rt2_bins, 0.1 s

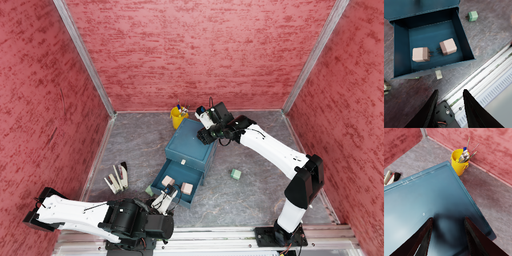R 371 -2 235, 51 40 -76, 63 -78 1, 54. L 71 149 163, 50 -36 -79, -60 -80 -2, 42. Camera -141 57 880, 65 -1 -76, -2 -100 0

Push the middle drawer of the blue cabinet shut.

0 128 128 128 128 128 128 100 133 129 117 125 125 135 137
